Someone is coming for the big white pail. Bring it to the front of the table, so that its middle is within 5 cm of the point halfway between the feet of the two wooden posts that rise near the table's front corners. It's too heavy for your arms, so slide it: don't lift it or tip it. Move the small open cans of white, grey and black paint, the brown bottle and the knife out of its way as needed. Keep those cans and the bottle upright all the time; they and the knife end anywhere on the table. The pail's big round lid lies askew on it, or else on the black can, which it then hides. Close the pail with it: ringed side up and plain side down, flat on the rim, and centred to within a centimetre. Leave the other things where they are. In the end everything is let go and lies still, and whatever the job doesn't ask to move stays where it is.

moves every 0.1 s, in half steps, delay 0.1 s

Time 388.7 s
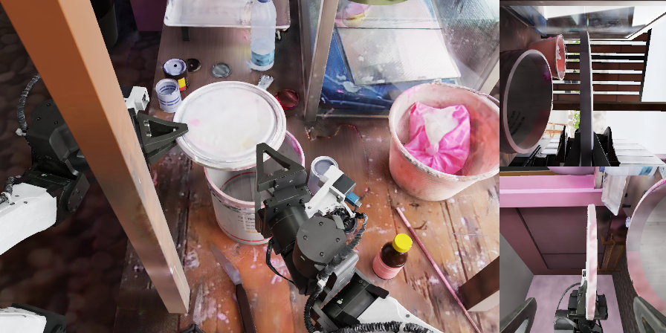C557 R505642343463499593499600501094 L473646363595502531501400504007

R520556479440500468500 L408490565507500495494
R519570493418498457500 L410486560509502496494
R520574496407496451500 L409486558509504496494
R529598491397496447500 L422488548509504496494
R528626484388494441500 L433492542507506497494
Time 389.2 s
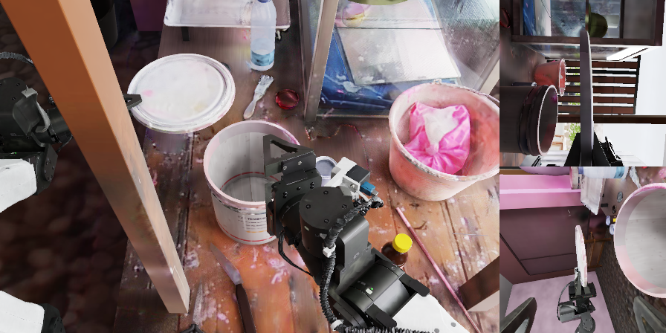C557 R508637342464526590508597476094 L452646379592499539497400505007

R527650476380492438500 L457494526508506499494
R531652464378492439500 L470494516506506500494
R535636454383492444500 L487496505507506501494
R538622444385494445500 L494498502504506500494
R539608437396494451500 L497502503
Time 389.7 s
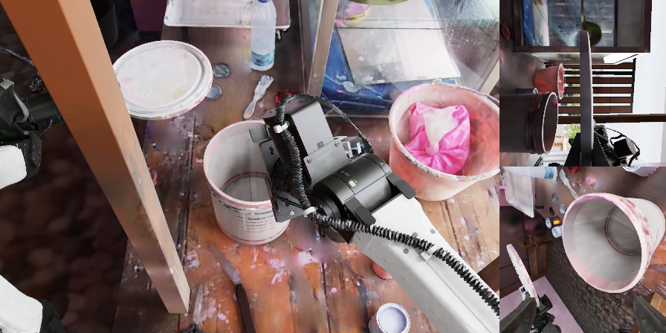C557 R508647347475576560531565431094 L444645384592497538496400502007

R542598432404494454500 L496504506
R543584429420496461500 L496506506
R540568434435496466500 L497504508
R537558438450496473500 L496504506
R534548445461496477500 L497502503
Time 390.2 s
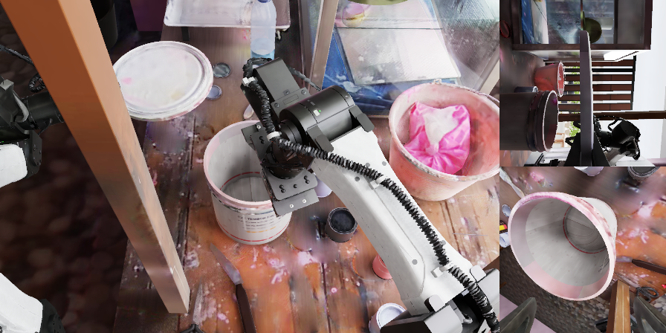C557 R509655345486595529539532414094 L444645384593497536496400502007

R530544456467496481500
R525540466471496481500
R522538470474496483500
R521536472477496486500
R519526473480498489500
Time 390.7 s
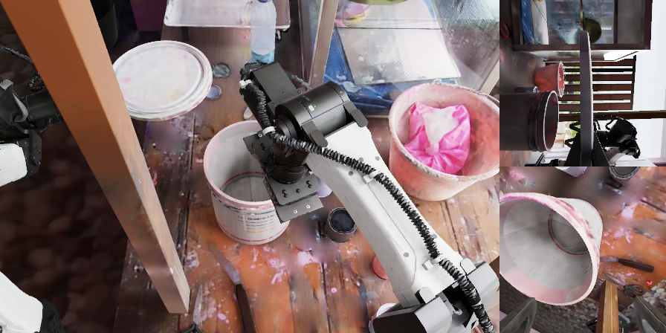C557 R511658342491597521541523412094 L444645384593497536496400501007

R517514478486498493500
R512510482491500493500
R504508490494500496500
R502504495
R499504498
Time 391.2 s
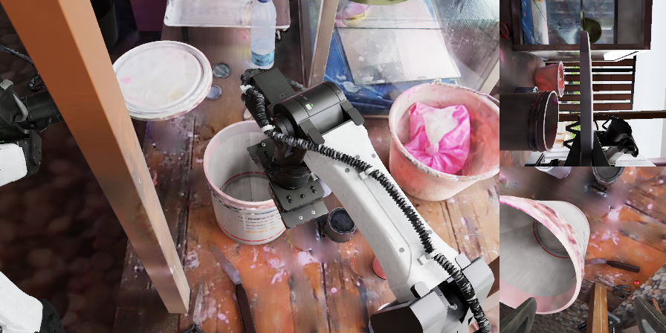C557 R513660339494599514543515411094 L444645384593497536496400501007

hold
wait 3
R503512497497498497500
R508524493492496497500
R512554487484494491500
R512578482478490489500
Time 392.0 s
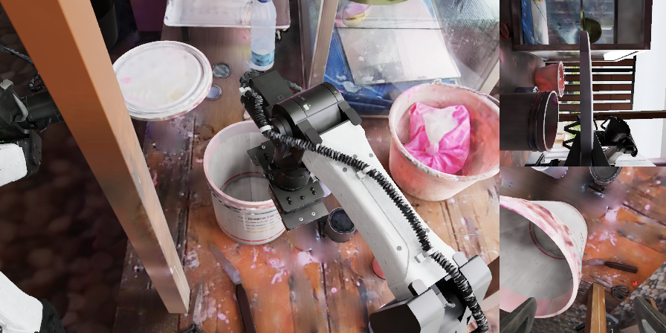C557 R513663338496599511544512411094 L444645384593497536496400501007

R507560491484492493500
R502564499488494496500
R497570508490498497500
R497568510490498497500
R494560513493500499500
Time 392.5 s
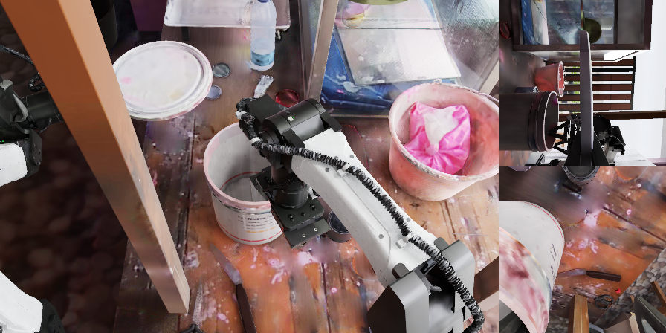C557 R516675334504600497547495412094 L444645384593497536496400501007

R496534510
R501516502501500502500
R506506493501500502500
R508500488501500502500
R514496477499500503500
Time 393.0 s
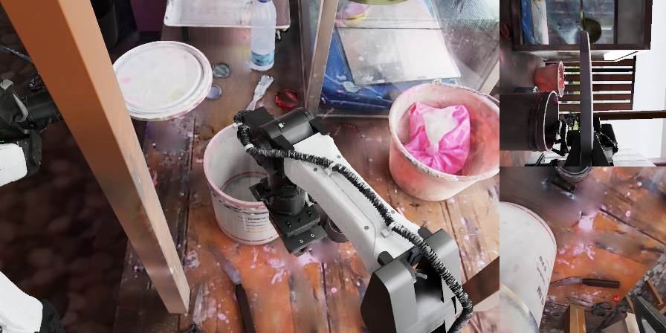C557 R516682333506599492547490412094 L444645384593497536496400501007

R521488466496500500500
R530482451493500499500
R536480438490498496500
R544478426484498493500
R552476415478498489500
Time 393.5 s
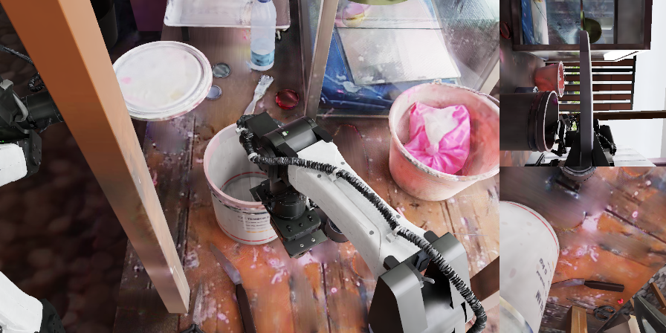C557 R516684333504600497548495412095 L444645384593497536496400501007

R558474403473498487500
R566472391470498484500
R572470383467496483500
R576470379465496482500
R580470377465494482500
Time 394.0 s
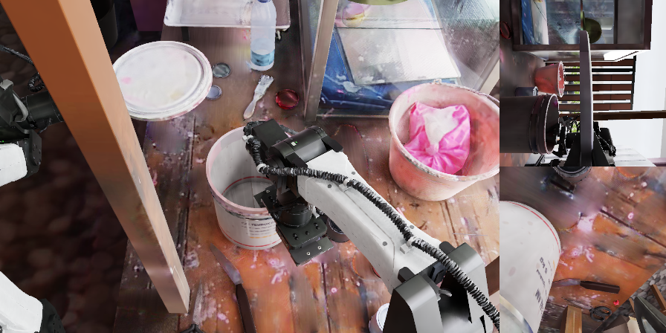C557 R518684330503600498549497413095 L444645384593497536496400501007

R583472378464494480500
R585474378464494480500
R586474377464492480500
R588476376464492480500
R592476375463492478500
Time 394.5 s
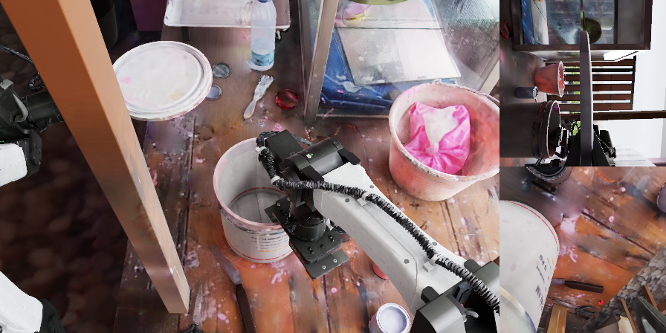C557 R523682323503600497553495415095 L444645384593497536496400501007

R592478375465492477500
R593480377465494477500
R595480378467492477500
R596480380467492477500
R597482381468492478500
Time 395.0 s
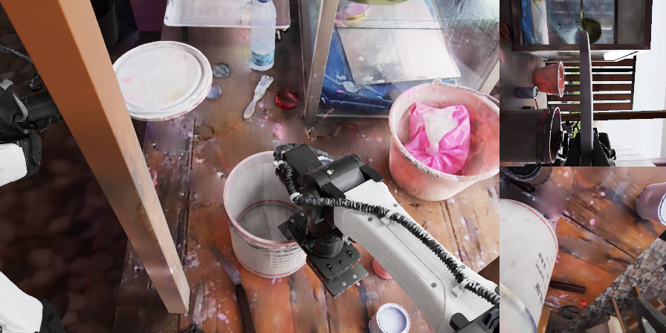C557 R529682316503600495557494418095 L444645384593497536496400501007

R597482381470494478500
R598482383470494478500
R598484383469494476500
R596484386471492475500
R596484386471492475500
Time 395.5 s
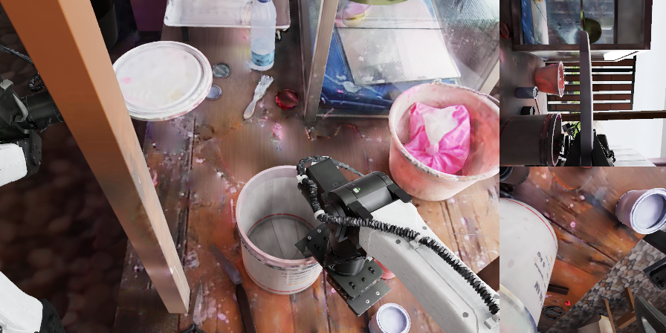C557 R536682309503600494561493421095 L444645384593497536496400501007

R597484388471492475500
R599484387471490475500
R597484388473490476500
R599484387472492474500
R597484388473492476500
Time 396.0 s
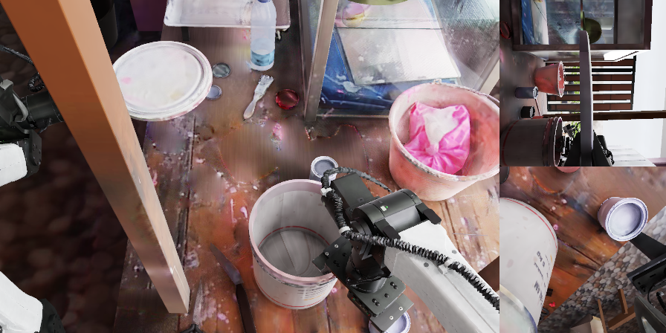C557 R543682303503600494565494424095 L444645384593497536496400501007

R594486391473492476500
R585486399473492476500
R578486404474494474500
R572486406474496474500
R572488406475496476500
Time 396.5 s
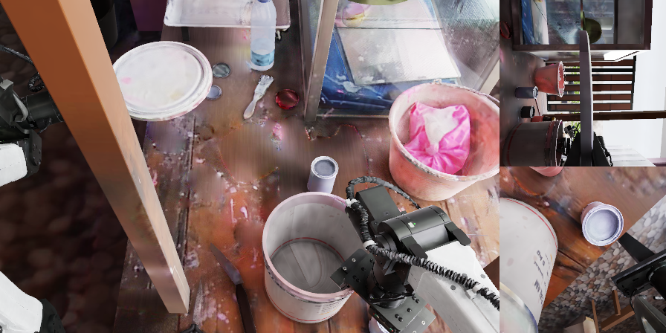C557 R549681298503600494568493427095 L444645384593497536496400501007

R574488406475496476500
R569488410473498476500
R568488410473498476500
R568488410473498476500
R565490409473498476500
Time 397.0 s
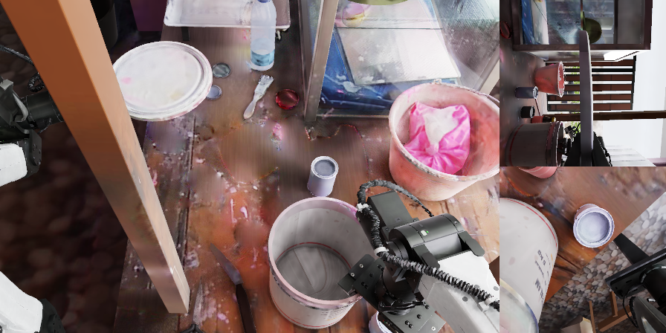C557 R552681296503600495569494428095 L444645384593497536496400501007

R562490413475500476500
R557490417475500476500
R555490417473500476500
R554490420473500476500
R554490420473500476500
R554490420473500476500
R554490420473500476500
R554490420473500476500
R543490435478500478500 L516502491500504500494
R532490451483500483500 L533506480500508500494
R504480488493500492500 L573512456500518500494
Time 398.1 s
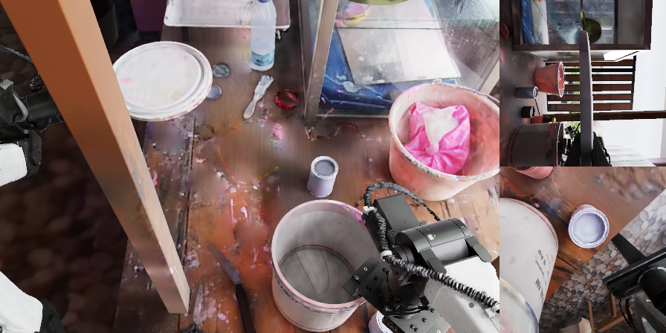C557 R553681295503600495569494428095 L444645384593497536496400501007

R477472524503500503500 L609518433500528500494
R478418526518502512500 L635522411501534502494
R480372525535504523500 L638514404504534500494
R515356531543482517500 L633506401509532501494
R550364538547460505500 L630508405508532499494
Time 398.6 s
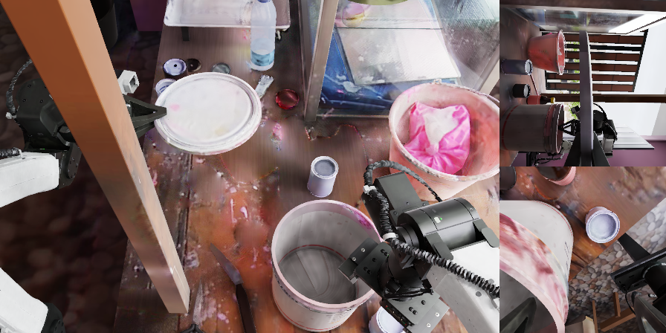C557 R551670301499600503570503429095 L468650371599498514497400506007

R573396542540442488500 L624512401508530499494
R575422547537432479500 L621514398506530500494
R557446540530438477500 L611520389506538500494
R544462534524450480500 L602522384505544502494
R523476525517466484500 L582526394504544505494
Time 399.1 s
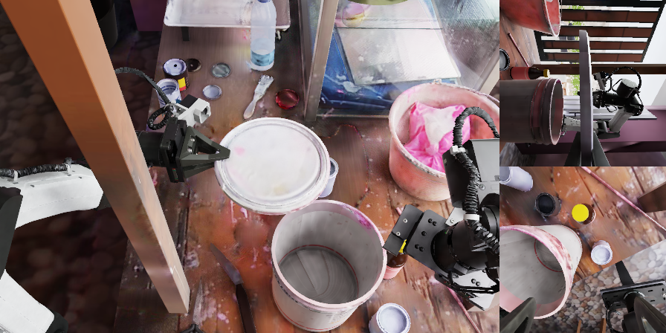C557 R562653308498597523586514451095 L495652350599498486499400504007

R515480520515478490500 L569522403504542505494
R509480518516488491500 L545512430505532502494
R509480516515494494500 L528506446504524500494
R509480516516498496500 L512504465504516500494
R509480516516500496500 L504502479504512499494
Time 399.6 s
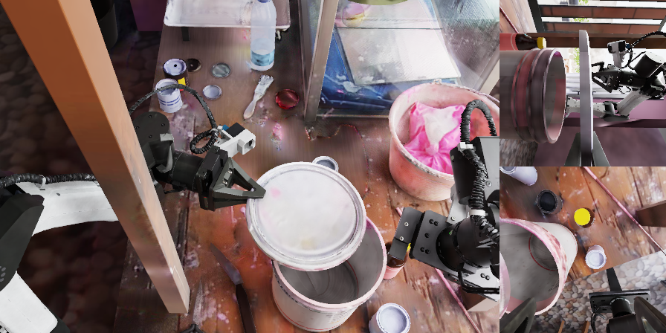C557 R564652309498597524592511462095 L507656336594501467502400504007

R508482514514500497500 L502500484504510499494
R505484513512500497500 L500498485504508499494
R503486512513500499500 L500496485504508499494
R501490508509500501500 L500496485504508499494
R500492504506500500500 L499494486504508499494
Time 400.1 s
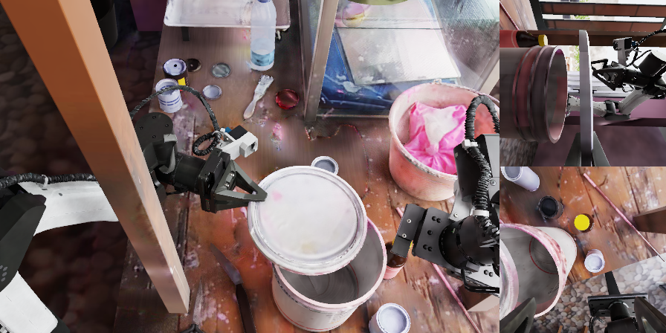C557 R565651310500596527592511463095 L507656335594501465503400504007

R499496503 L500496489504506499494
L500496494
L499496496
hold
hold
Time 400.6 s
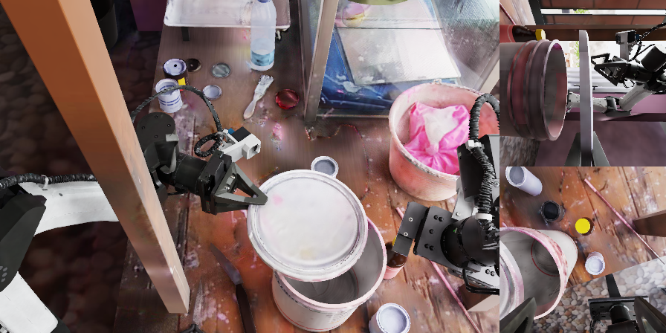C557 R565650311500596529592511463095 L507656334593501462502400502007

hold
hold
hold
L500496500
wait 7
L500510500
L500522500499502498494
L502542499499504498494
L502564499500506500494
L502576499495506504494
L499574496493506505494
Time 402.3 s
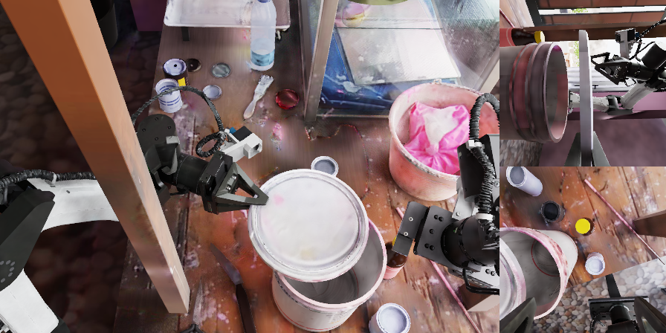C557 R565650311500596530592511463095 L508658334592501461501400500007

L495562493496504501494
L495556493
L495546493
L495540493495502504494
L494534491493502505494
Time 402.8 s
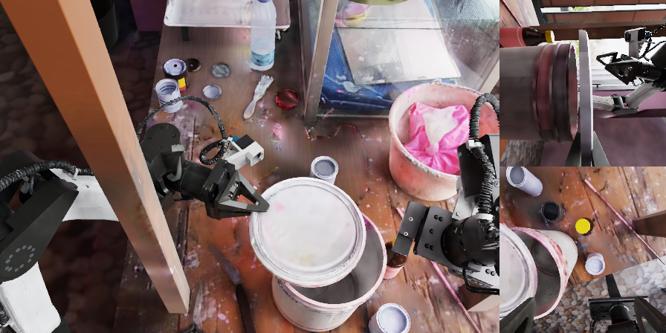C557 R565650311500596530592511463095 L508664335592500460500400499007

L494534491493502505494
L494534491493502505494
L494534491493502505494
L496532495493502505494
L499522496
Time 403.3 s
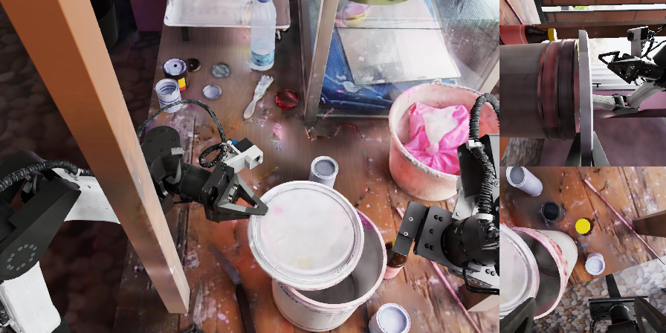C557 R565650311500596530592511463095 L508666334592501460501400500007

L499512498
L499512498
L499512498
L499510498
L499510498
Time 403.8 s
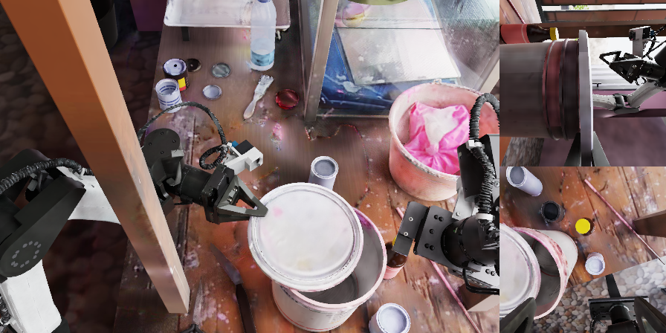C557 R565650311500596530592511463095 L508666334591500460501400500007

L499510498
L499510498
L499510498
L499510498497500503530
L499510498497500503530
L500504500498500501521
L501484504
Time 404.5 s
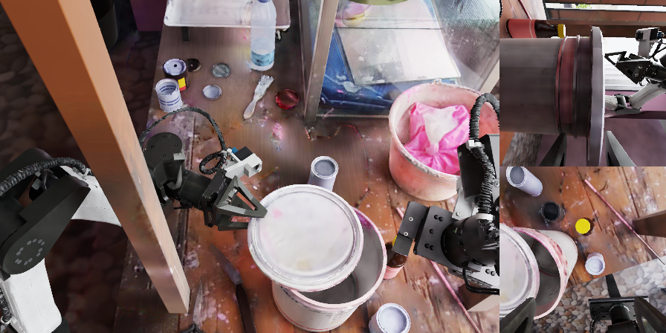C557 R565650311500596530592511463095 L507670333591502459504400504036

L502478506507500495500
L502480506507500495500
R485502506500494500500 L494478517507496495500
R471504514501486497500 L484478530505492496500
R432506536502464495500 L466476555506484498500
R405510558501448493500 L451472576506478500500
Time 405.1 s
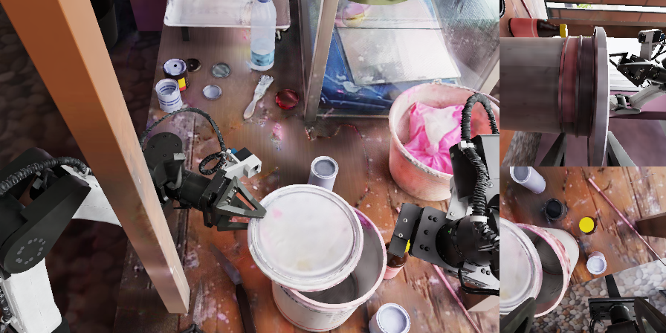C557 R562650311499596530594510468095 L506671334592502460504400505036

R382516577503436490500 L435468595507470497500
R376520584506430489500 L429460602509466496500
R373520586508426488500 L418460606507458495500
R371520586510424487500 L409458607507452495500
R369522587510422487500 L398454606506442498500
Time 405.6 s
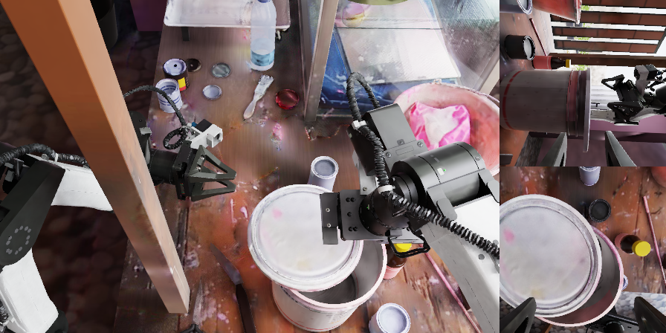C557 R538653323493596527599505510095 L492669353598503481504400505036

R367528583508420488500 L390456602507434501500
R370534580508418488500 L385460594504428505500
R372536577508418488500 L383472590500426506500
R388536564504426490500 L396488580498432505500
R401534553503434490500 L408496571496438506500
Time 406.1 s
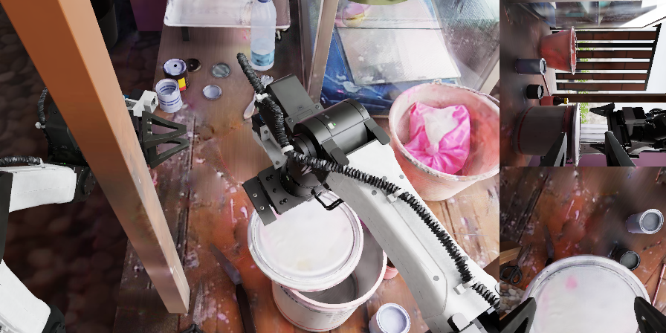C557 R512657339487595527584496555095 L471661372598503520503400502036

R432532529499450492500 L433500553496452506500
R457530511494462491500 L448496538498462505500
R480526493491474493500 L468494522501474504500
R487524490490482496500 L477496513501482502500
R493524488490488496500 L482496509501488502500
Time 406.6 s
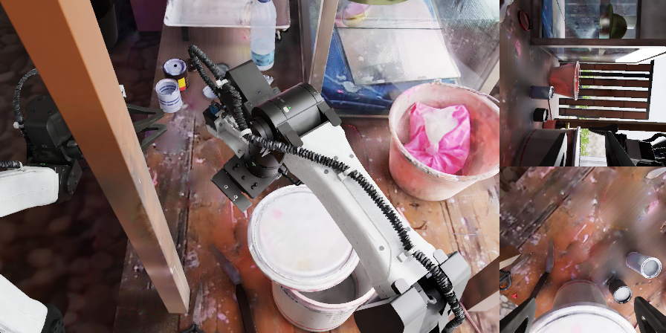C557 R501659347484594529568490572095 L461661379591506541504400506036

R491526488490490496500 L483494507503490501500
R491526488488492498500 L485494506503490501500
R492526490488492498500 L485492506503490501500
R492524490490494497500 L487492505503492501500
R493516492493496499500 L493492503503494501500
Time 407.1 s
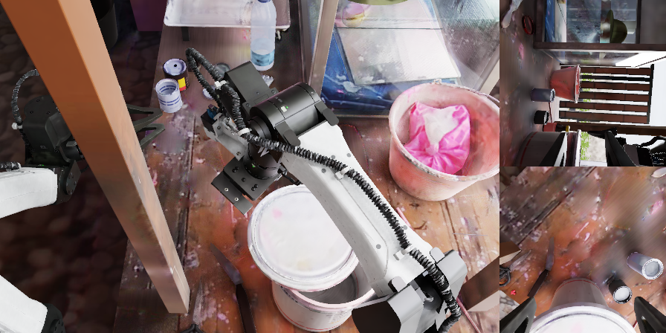C557 R501661346484595526566491575095 L460662380590507544504400506036

R496504495 L496496501
R499498496
hold
hold
hold
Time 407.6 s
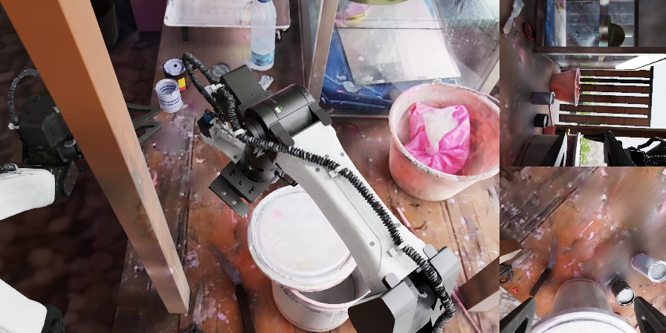C557 R500662346484596523564492576095 L459661380589507546505400505036

hold
R499512498497498497500
R498528494493496494500
R496554491485494489500
R492580486478490483500
R492582486477492481500
R495566487481492484500
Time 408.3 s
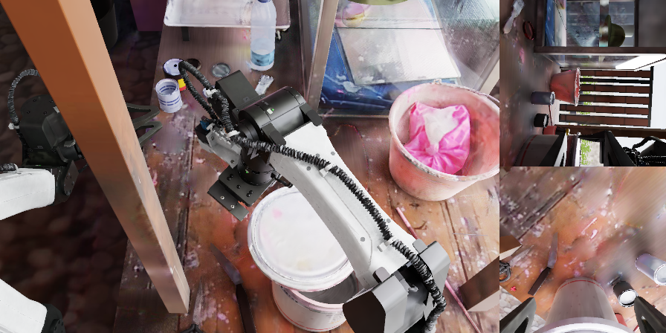C557 R499668345487598518562494578095 L459661380589507546505400506036

R507532484487496490500
R516506485493498494500
R528494478493498494500
R537492470491498493500
R547488462491500493500
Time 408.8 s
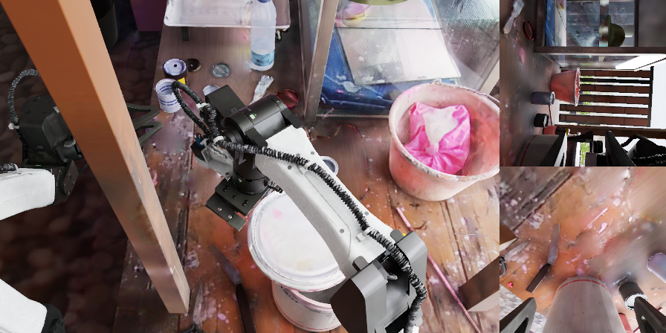C557 R499676343493599510559496580095 L459661380589507546505400506036

R549474461493500494500
R552460462
R551456467499502498500
R550464469
R543470474
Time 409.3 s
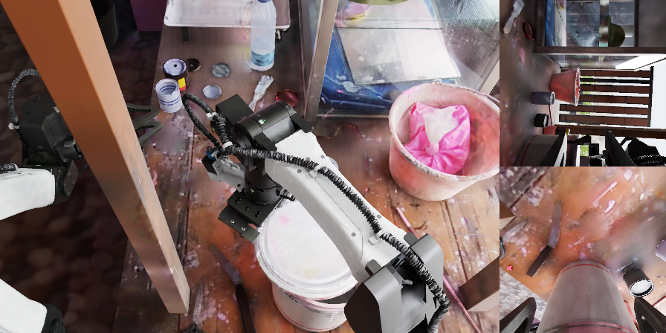C557 R505675337497600505559498581095 L459661380589507546505400506036

R541476473
R536476477
R530476484
R525476488
R519478494
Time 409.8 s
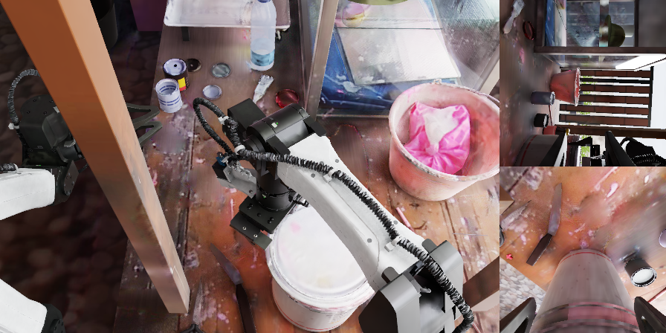C557 R510674333499600502558499581095 L459661380589507546505400506036

R516480496
R514480497
R514480499
R514480499
R513482499
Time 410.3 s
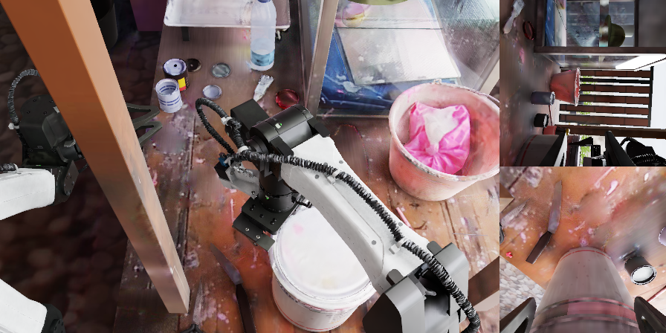C557 R511673333498600503558499581095 L459661380589507546505400506036

R506488500
R502496499
hold
R499504503
R498504501
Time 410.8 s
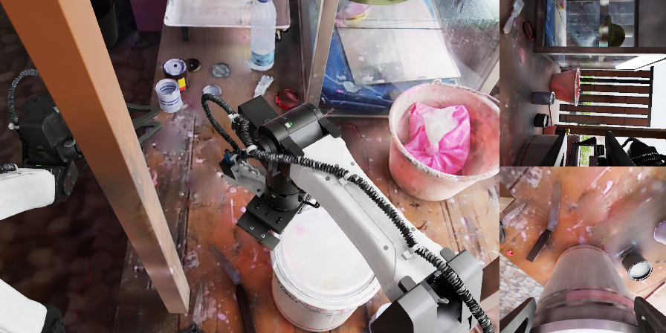C557 R512671333497600505559498581095 L459661380589507546505400506036

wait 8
R489500511
R479496517503500503500
R475464523513500510500
R476440520519500514500
R505420507524512516500
R535406490527524519500
R582416469524542516500
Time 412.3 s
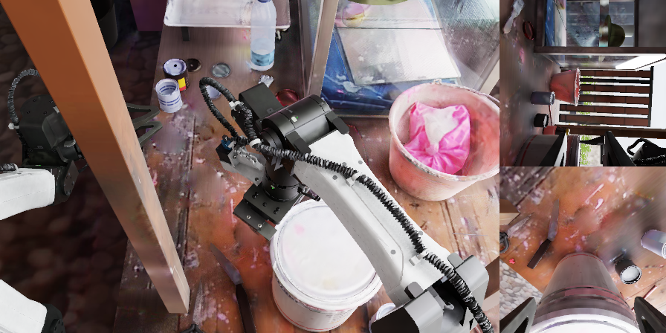C557 R511664335492599513560495579095 L459661380589507546505400505036

R615430460519558516500
R634454463513568512500
R634472468510572509500
R629480468507572508500
R630480465507572508500
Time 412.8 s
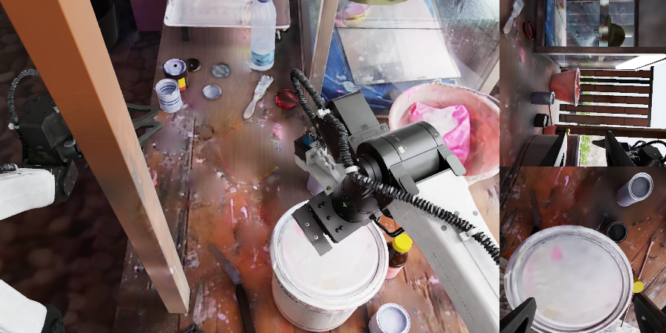C557 R535654325491597523585495553095 L459661380589507546505400505036

R630476465509570507500
R631476461509566507500
R612480462505558507500
R595486462502548506500
R561494469498532505500
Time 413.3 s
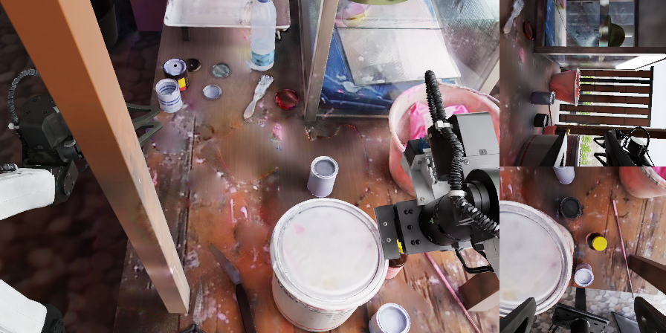C557 R562650318499595531599497511095 L459661380589507546505400505036

R539498474495522504500
R516500481495512504500
R505500485497506503500
R499498487497504503500
R497498488
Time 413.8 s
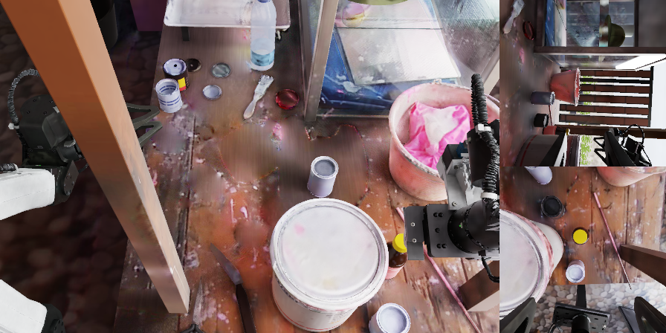C557 R569649316503595531600497500095 L459661380589507546505400505036

R497496488
R498496490
R498496490
R498496494
R499496496
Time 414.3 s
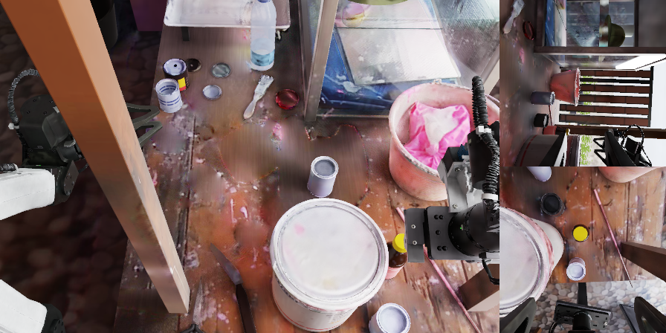C557 R569650314502596529600498499095 L459661380589507546505400505036

hold
hold
R499496503
R499498503
R501496504
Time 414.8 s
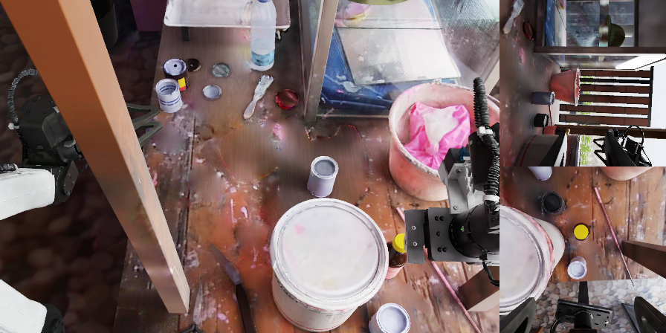C557 R569649314502596529600499498095 L459661380589507546505400505036

R501498502
R501498502
R499498503
R499498503
R501498502
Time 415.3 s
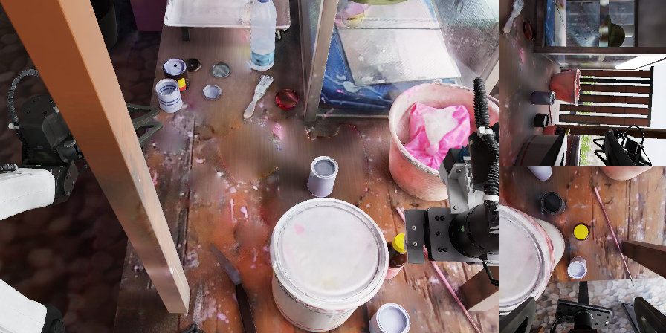C557 R569649314502596529600499498095 L459661380589507546505400505036

R499498503
R499498503
R501498502
R499498503
R499498503
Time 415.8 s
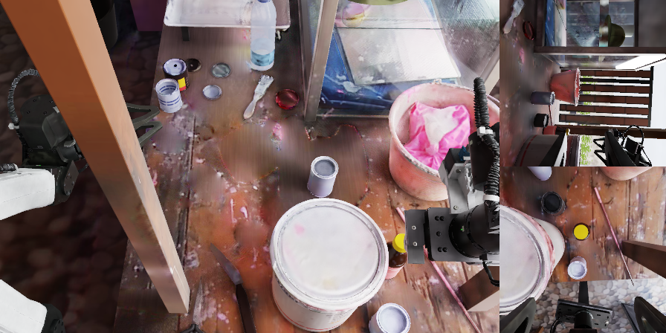C557 R569649314502596529600499498095 L459661380589507546505400505036

hold
R501498502
done
